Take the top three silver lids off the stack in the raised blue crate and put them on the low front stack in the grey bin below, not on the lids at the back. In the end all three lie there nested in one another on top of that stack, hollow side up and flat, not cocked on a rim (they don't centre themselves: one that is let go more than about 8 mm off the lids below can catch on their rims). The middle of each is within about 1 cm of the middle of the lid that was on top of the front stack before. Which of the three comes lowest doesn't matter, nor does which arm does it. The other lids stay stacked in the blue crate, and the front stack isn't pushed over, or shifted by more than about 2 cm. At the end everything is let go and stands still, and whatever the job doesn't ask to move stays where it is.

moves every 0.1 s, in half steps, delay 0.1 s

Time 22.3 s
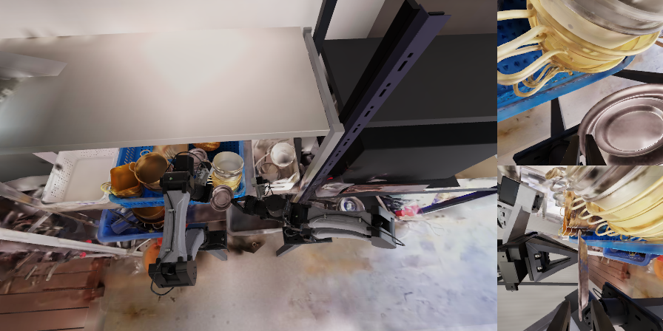C563 R485698312409524533531594516019 L462704318532593517593473475007

R500500500500500500492
R500500500500500500494
R500500500500500500495
R500500500500500500495
hold
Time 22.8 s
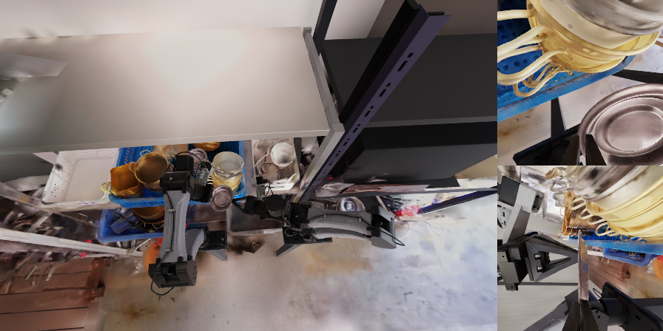C563 R485698312409524533531594516002 L462704318532593517593473475007

hold
hold
hold
R500500500500500500505
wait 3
L500500500500500500520
L500500500500500500520
L500500500500500500513
hold
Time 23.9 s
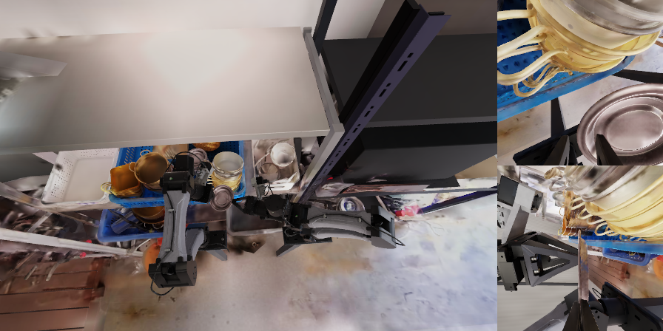C563 R485699312409525533531594516002 L462704318532593517593473475025

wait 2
L490482499504498500500
L480466496506498502500
R511516491495496492500 L457474513503492506500
R520532480489490483500 L438496521497486512500
R528546472486486477500 L430518526489484513500
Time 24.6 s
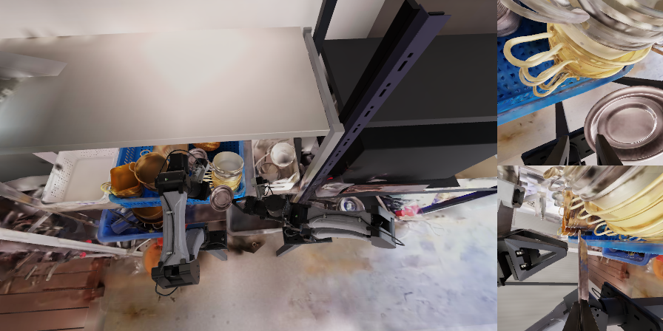C563 R485699312409526532532593516002 L458698321529593524595476478026

R535558469482486470500 L427530534485486515500
R539570467479486466500 L424530542487488515500
R539576467479488464500 L424528548491490515500
R541580469479492462500 L427528558491496517500
R542584473479496462500 L430528567489502517500
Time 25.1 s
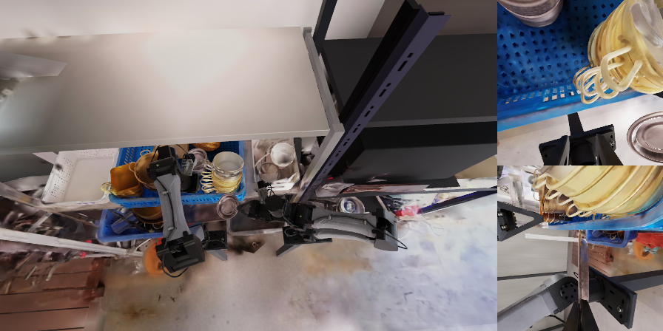C563 R491708307412542524545589510002 L446703328521596517598480491026

R542584475481498462500 L434530569487504517500
R540590481483502460500 L440528573487506517500
R539598485487506459500 L448524576487508517500
R539602487489508459500 L456520577485508515500
R540610497495514457500 L462524577487510513500
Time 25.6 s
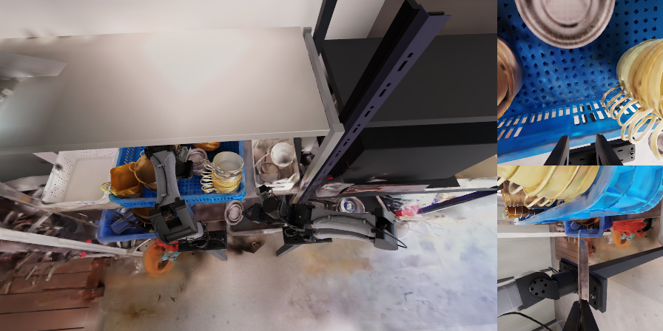C563 R495717305420556520558582503002 L437707341514599509599487491026

R539604509499520458500 L468528576487514513500
R535594517505522460500 L470528572487514513500
R528586522509526467500 L470532574489516513500
R522582526510528471500 L470536574489516511500
R518574530512530475500 L470538568489516511500
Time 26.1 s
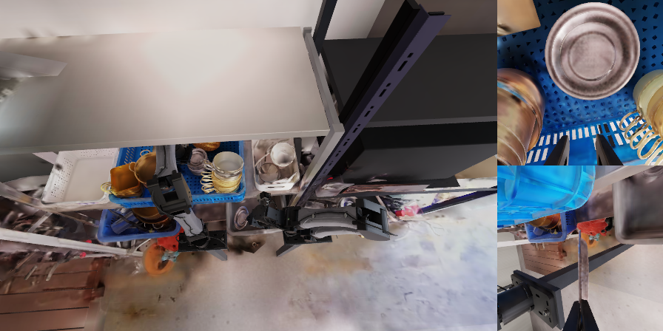C563 R500738304440577524578562495002 L431710360507600504599494485026

R509566533514532481500 L472542570491518509500
R503560532513532485500 L472544570493520509500
R499556532513530489500 L474546568493520509500
R491560535515532491500 L480538543493516507500
R483562539517536493500 L487530517492510505500
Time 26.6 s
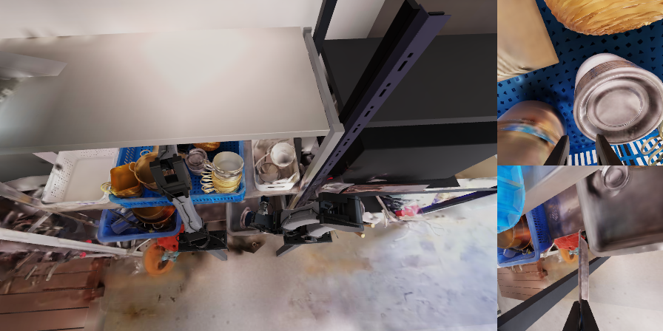C563 R502754307458584534586549485002 L426715376502600503597498476026

R481542533514528497500 L492520497492506503500
R477538536518530501500 L492518495492506503500
R477544540520530504500 L495520494492504501500
R485548535518526499500 L495520494492504501500
R493554538520526498500 L497520494492504501500
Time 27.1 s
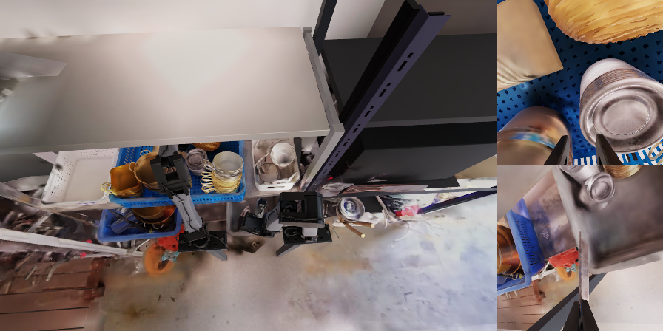C563 R499767312469584544585545473002 L426716377501600503597500474026

R491554541522528500500 L497516494494502502500
R493552540522526500500 L498510494
R499558540526526500500 L500504496
R505562543530526502500 L500504496
R505556539530522502500 L500504496
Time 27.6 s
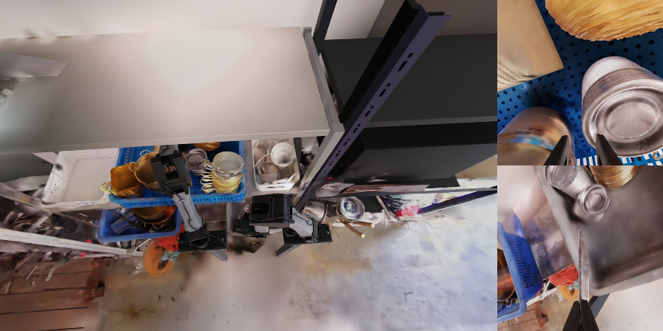C563 R497780317476580554581548465002 L425718377500600500596500473026

R513558539530522506500 L502504496
R515558543531524511500 L502504496
R515554541529524510500 L502504496
R526556544525526512500
R530552551521528516500
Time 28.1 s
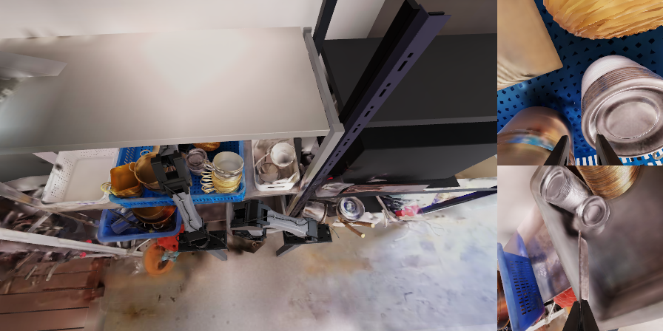C563 R497795322479572566574556462002 L425718377500600500596500473026

R538560555519528518500
R543564564518530520500
R539564565518532522500
R529552559518528522500
R519548558524528526500
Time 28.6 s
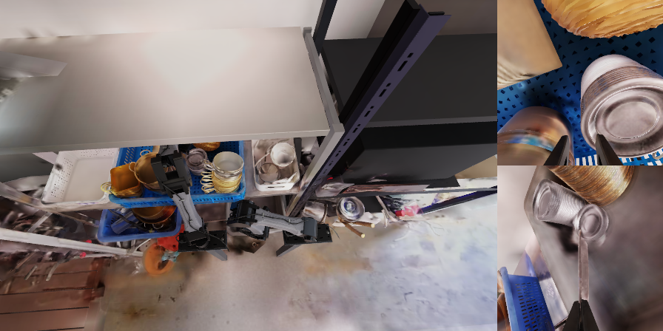C563 R501810331479565573558568456002 L425719376500600499596500473026

R513548559530528529500
R517552558536530527500
R522548554538530527500
R522536550536530525500
R526528548534532525500
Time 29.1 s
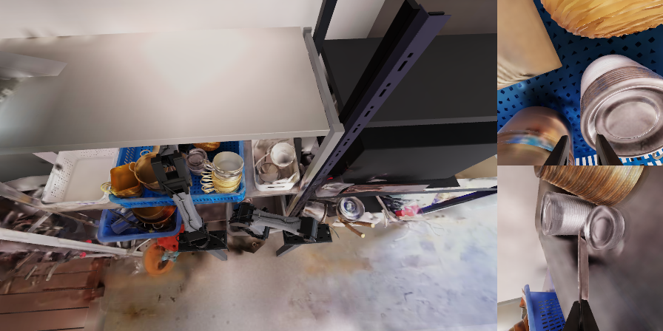C563 R497822340476548584535585461002 L425719376500600499596500473026

R528522548528530520500
R532520547523528516500
R535512533516522505500
R534508529510518501500
R532508527508514499500
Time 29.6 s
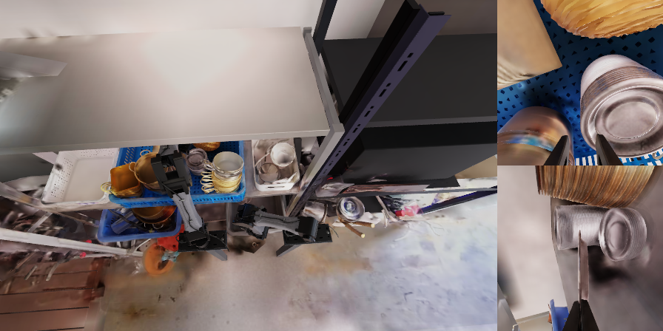C563 R496826348479533592513594469002 L425719376500600499596500473026

R532514529506514497500
R532516525504512494500
R531518517503510492500
R529518514503508492500
R529520514502508494500
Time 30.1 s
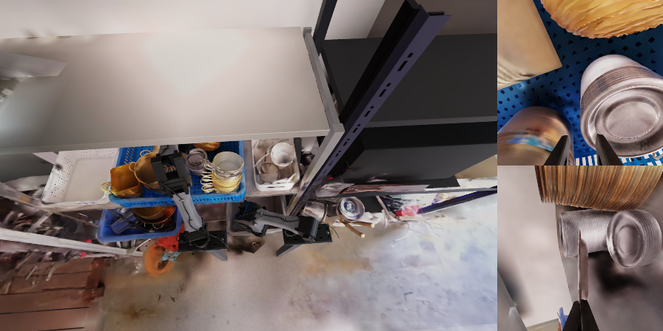C563 R495826353482529594505596472002 L425719376500600499596500473026

R529520516500508494500
R531518513501506492500
R528516506499504490500
R524518498499502490500
R524518496499502490500
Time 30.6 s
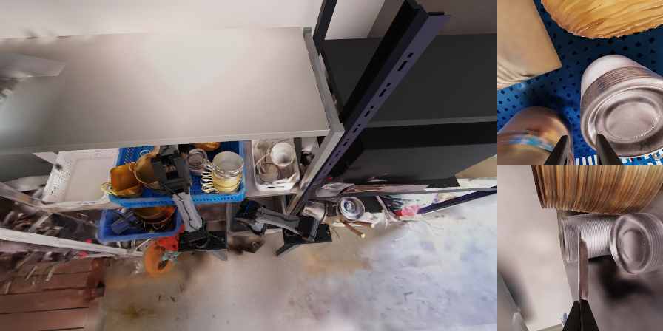C563 R496827356484527595502596473002 L425719377500600499596500473026

R524518496499502490500
R524518496499502490500
R522516496499502490500
R514510499499502492500
R508504501
R504502502
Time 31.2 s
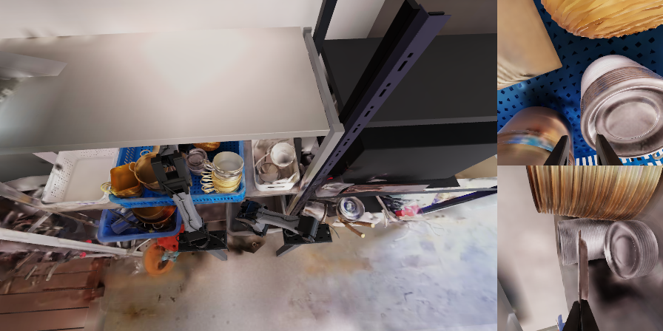C563 R498829355485528595505596472002 L425719377500600499596500473026

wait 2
R487508507503504492500 L500504500
R473514516503508488500 L500510502
R466520525503512484500 L502514502
R472526528502514478500 L502516504
R486536525500514470500 L502514504
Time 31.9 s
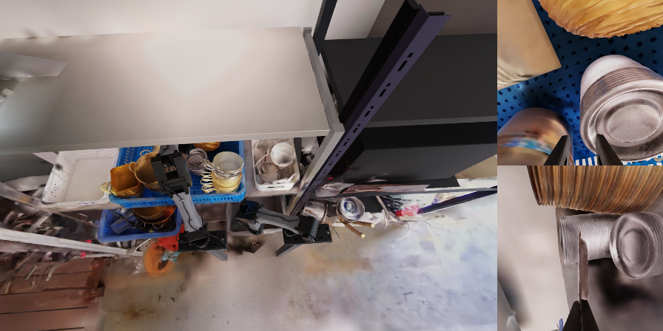C563 R492829359488526596505597475002 L425720376500600499596499472026

R496544522499516466500 L500512504
R515554513493516461500 L500510504
R526556506491516461500 L500508504
R532552501489514465500 L500506504
R530540496492510473500 L500504502
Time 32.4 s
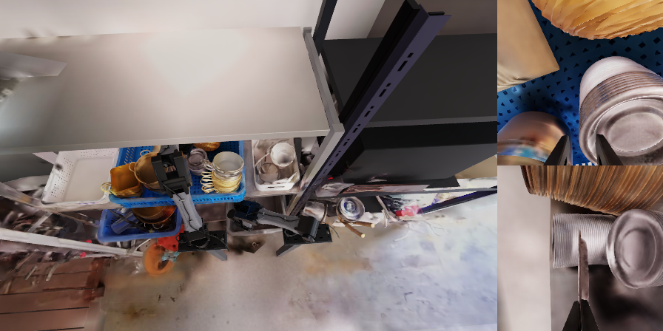C563 R487835364498527596516595473002 L425723377500600499596500472026

R528532500492510479500
R524528504493510485500
R519524510493512487500
R517522509493512487500
R519522508493512487500
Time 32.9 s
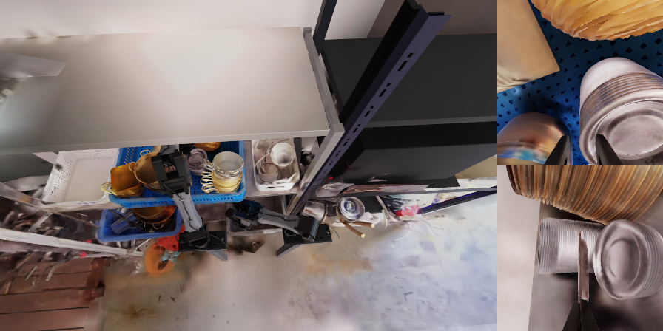C563 R488839365504531595524592468002 L425723377500600499596500472026

R520520506493510487500
R520516502497510490500
R522514498499508492500
R520508500498506496500
R520508498500506496500
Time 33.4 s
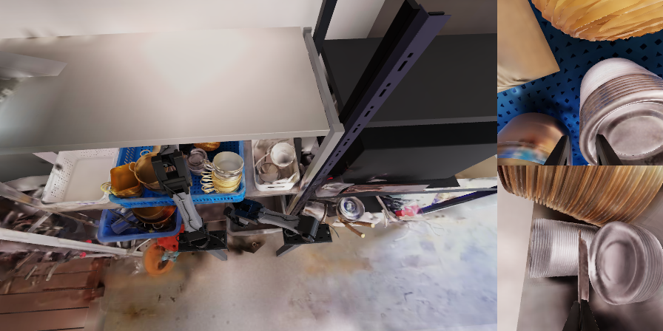C563 R488841367508534594527590465002 L425723377500600499596500473026

R520506498500506496500
R520506498500506496500
R518506497500506496500
R516506499
R512504499
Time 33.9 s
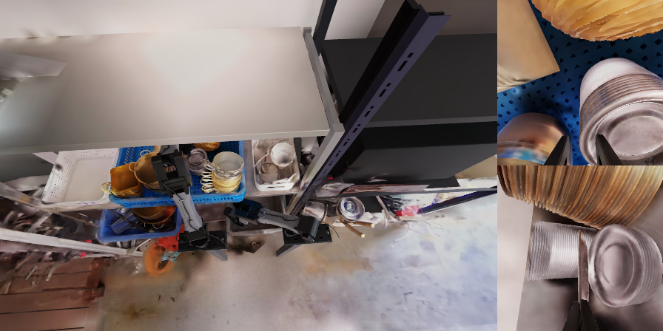C563 R489841366510534594527590465002 L425723377500600499596500473026

R508504501
R506504500
R506504500
R504504500
R504504500
R504504500
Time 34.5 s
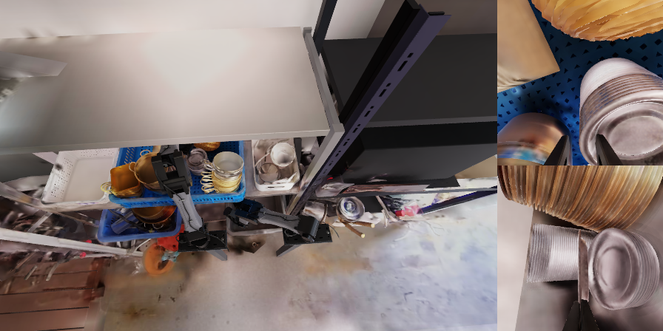C563 R490841366511533594527590465002 L425723377500600499596500473026

R506504498
R506504498
R506504498
R506504498
R510506497498500496500
R514508497499502492500
R514508497499502492500
R512506497498502494500
R510506497
R510504497
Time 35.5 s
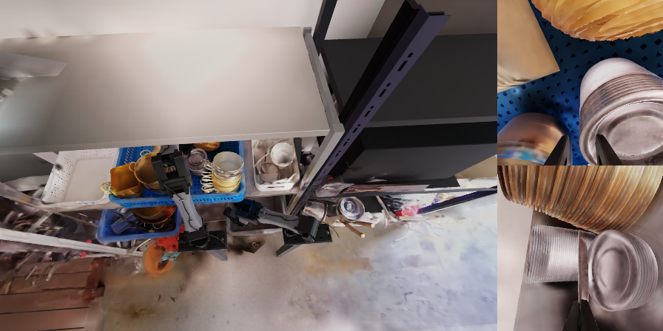C563 R490841366512534593528589464002 L425723377500600499596500473026

R508504499
R508504499
R508504499
R508504499
R506504498
R506504498
R506504498
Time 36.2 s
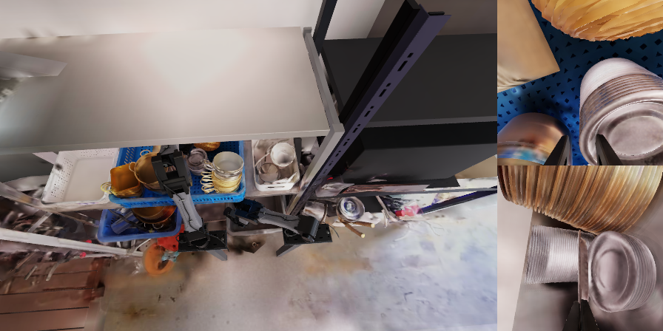C563 R490842366512534593529589464002 L425723377500600499596500473026

R506504498
R506502498
R506504498
R506504498
R506504498
R506504498
R506504498
R506504498500500498540 L500498500500500500494
R506504498500500498540 L500498500500500500494
R506504498498500498540 L500498500500500500488
R504504498498500498540 L500498500500500500489
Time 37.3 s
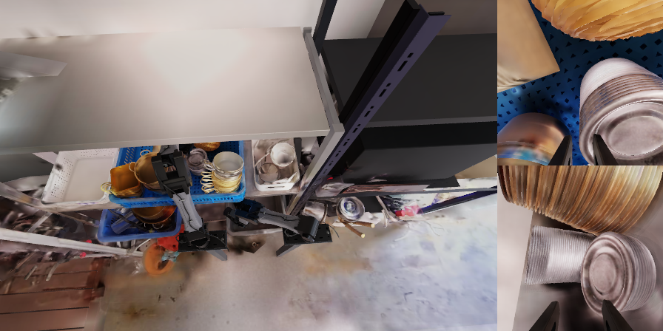C563 R491842366513533593529589464045 L425723377500600499596500473018

R504504498498498498540 L500498500500500500491
R502504498498498500524 L500498500500500500494
R504504498498498500509 L500498500500500500495
L500498500500500500495
L500498500500500500495
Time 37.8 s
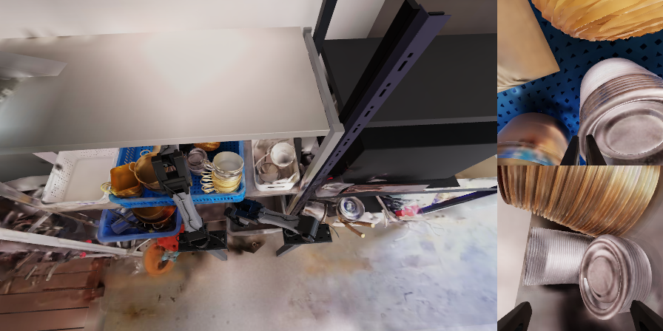C563 R492842366513534593530588464092 L425723377500600499596500473007

R496500502 L500498500500500500495
R496500502 L500498500500500500504
R496500502
R494500502
R494498503502500502500 L500490500
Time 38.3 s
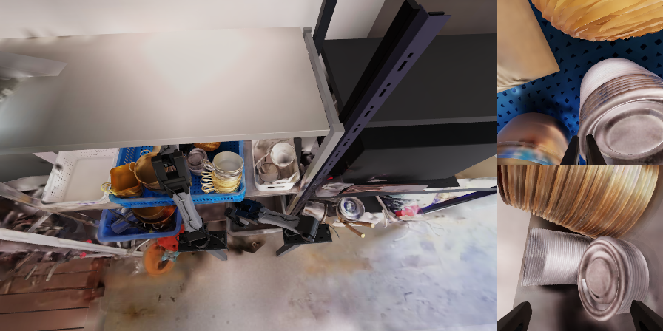C563 R492842366513534593531588464092 L425723377500600499596500473007

R496496504 L500484500
R496496504 L500482500
R496496504 L500478500
R498496502 L500478498
R498496502 L500476496
R498498502 L500478496
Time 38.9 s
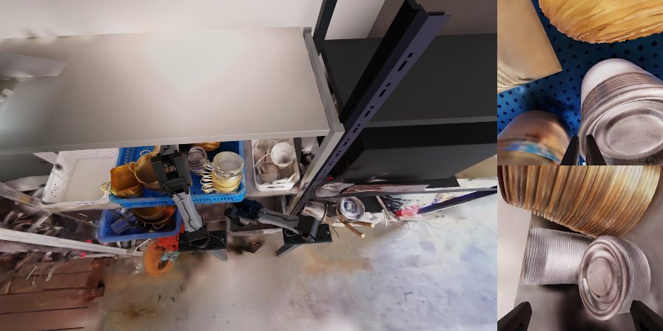C563 R492842366513533593531588464092 L425720377500600501596500473007

L500484494
L500490494
L500496494
L500498496
hold
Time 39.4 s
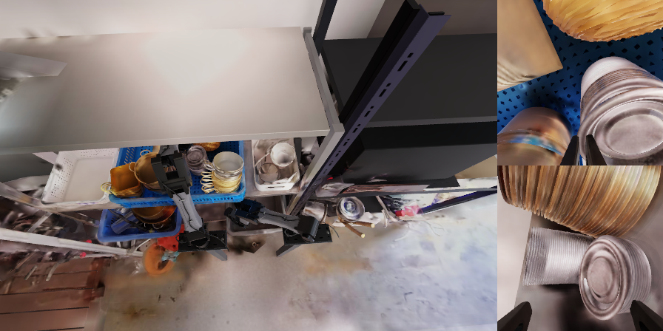C563 R492842366513533593531588464092 L425718377500600500596500473007

hold
hold
hold
hold
hold
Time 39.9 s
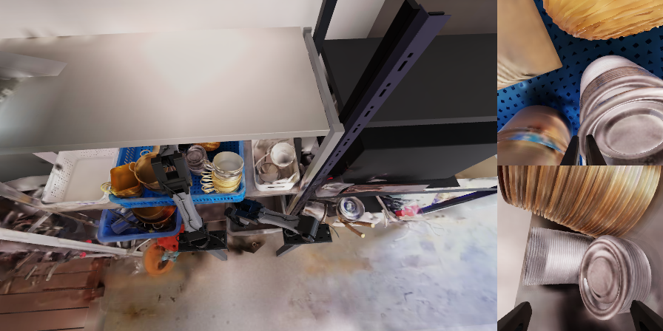C563 R492842366513533593531588464092 L425717377500600500596500473007

hold
R499498490502500500500 L496494496502500506500
R500498480504498498500 L495484490503502512500
R498500480502496500500 L493476485507502519500
R496500480 L493468481510502523500
R484500475499484508500 L491466483512500525500
R472502470497472516500 L487468489514498527500
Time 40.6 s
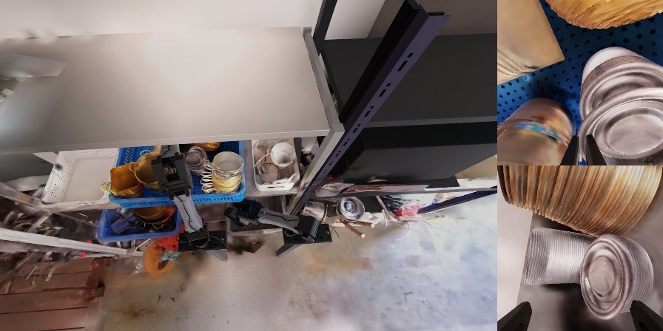C563 R491841366512533594529589465092 L425715374493600500595506471007

R454484468500462520500 L485476493514496527500
R432464472504454522500 L484480495514496529500
R447442460509454517500 L483480493514496529500
R462426445513454513500 L483478489516496529500
R462428451511464511500 L485480493514496523500
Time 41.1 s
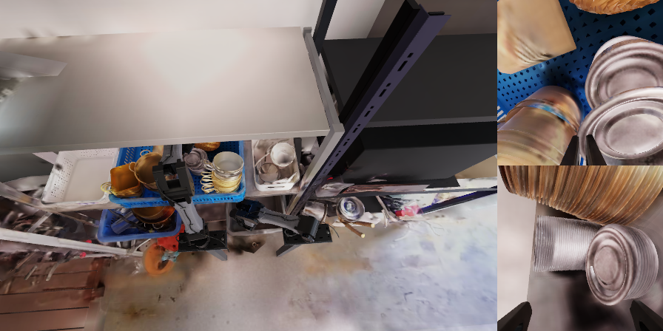C563 R493840363496533594528591469092 L425711370480598503593520471007

R450422448509468511500 L485482491512496523500
R434414442507470513500 L485482491512498523500
R428414442505472512500 L487488489510498521500
R420410449503476510500 L488482479510498523500
R405402462501480512500 L486480473510498523500
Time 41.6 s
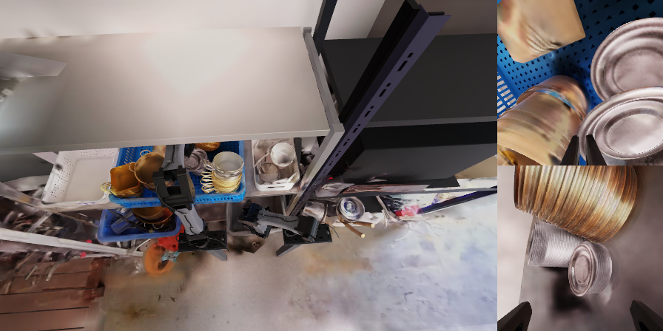C563 R507839351490536593542586471092 L424709366469595504591530471007

R391404479503484518500 L488484479510498519500
R399402478499486516500 L488482473510498519500
R414404473495486512500 L487484463509500519500
R429398462488484497500 L488488449505500518500
R427398458483480489500 L486486447505500518500
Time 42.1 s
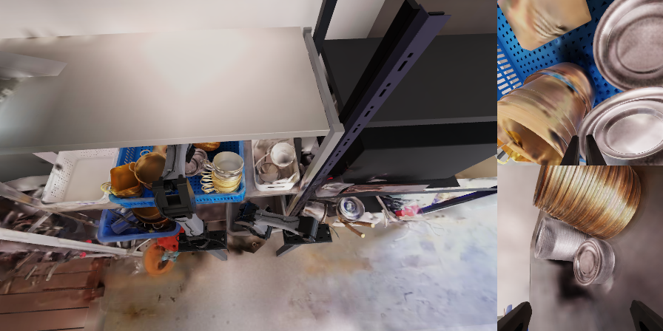C563 R507830346489540591547583470092 L423706359462592505588538470007

R419406459482476480500 L486486447505500512500
R417416459480472474500 L487492443503500508500
R424426454481468468500 L489494441502500504500
R436428447481464462500 L489498437500502502500
R443426437481458458500 L491502433498500496500
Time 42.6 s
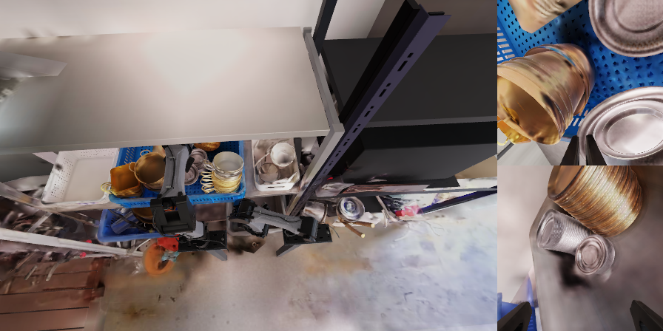C563 R504818342490551585563570466092 L423704348459591507586542471007

R445424433483456459500 L496504427497500490500
R446420429485454459500 L506508428497500484500
R448418426487452461500 L516512429498500480500
R454412422487450461500 L527514436500500476500
R462408419487450461500 L535514443500500474500
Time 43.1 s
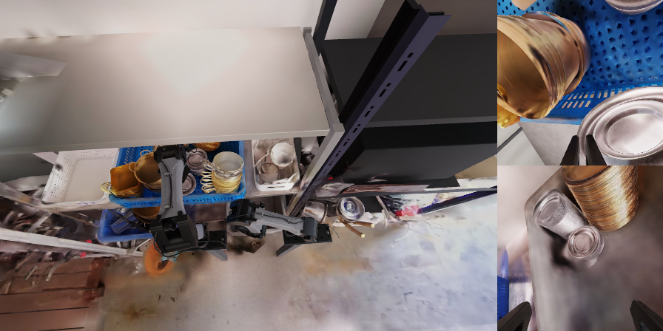C563 R503808334489561578585547475092 L422702335463592507589538473007

R468402419487448465500 L540514451502500472500
R473398417489448467500 L542514453502500472500
R475418432490458475500 L535516465502500478500
R471416437490460479500 L534516471502500478500
R471408439490458481500 L536516477502500478500
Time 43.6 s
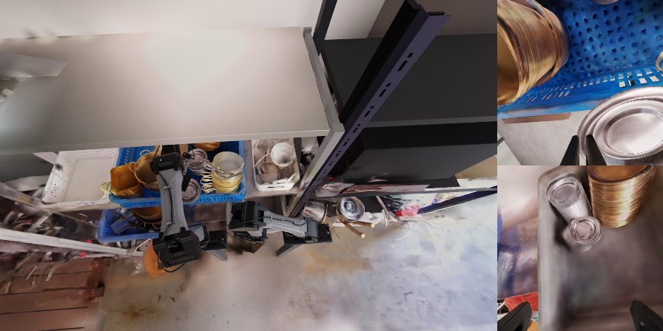C563 R502795324485569571596527494092 L427702327474596509593527475007

R473400438489458483500 L536514479502500478500
R465392439489456489500 L538514479504498478500
R465392441489456491500 L540512479504498478500
R473392444491458491500 L540514479504498478500
R474390446492458495500 L542512481504496478500
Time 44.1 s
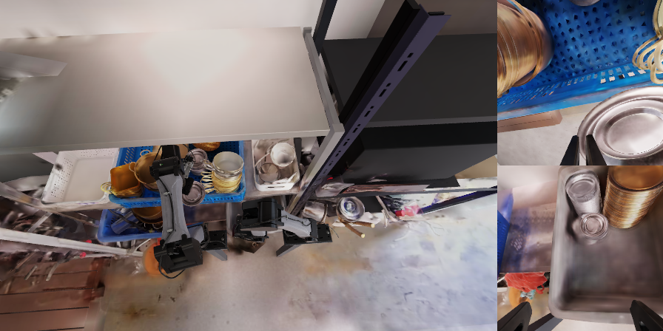C563 R499780319479573565598519509092 L432702324483598511595519475007

R478390448492458499500 L543514483504496476500
R484392451494458502500 L545514486504496476500
R484392453496460506500 L547514488504498476500
R483392457495460510500 L549512490504498476500
R485392457497462512500 L547512490504498476500
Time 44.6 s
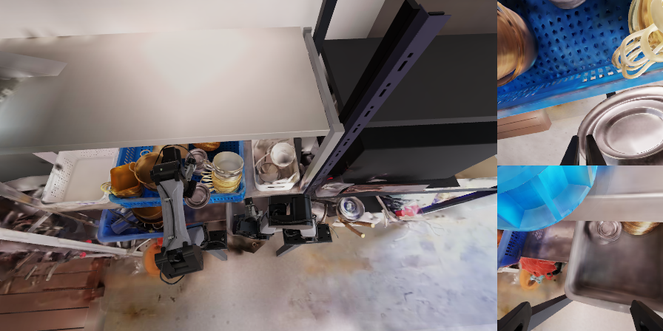C563 R495762316467574559594521525092 L438702321492599513597511476007

R483390459499462518500 L547512492502498476500
R483390462500464520500 L547514492502498476500
R485392465500466522500 L549512492502498476500
R491416467499472518500 L539512493502498480500
R493416465500472520500 L539510495504498478500
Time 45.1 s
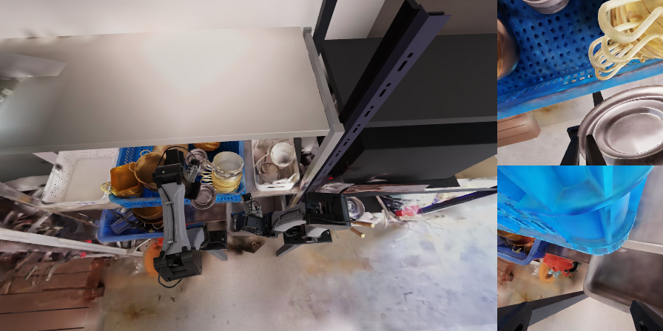C563 R491744315452569554587531539092 L444702320501599514597502476007

R495412465500470522500 L541512495502500478500
R491394465502470530500 L545512496502500476500
R491410467502474526500 L538512497502500480500
R495412461502472526500 L541510495502500478500
R499410460504470528500 L543510495502500478500
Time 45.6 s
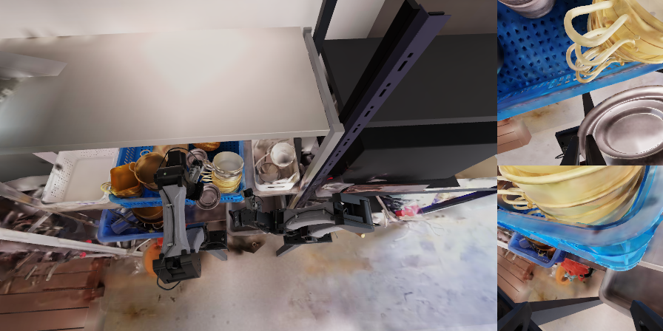C563 R489731314440561551579540546092 L449703320509598515597495476007

R499388460503468536500 L546510496502500476500
R499406462504472530500 L539510495502500480500
R503412460504472528500 L538508497502498478500
R506412456504470528500 L540508499502498478500
R506396456505470537500 L544508500502500476500
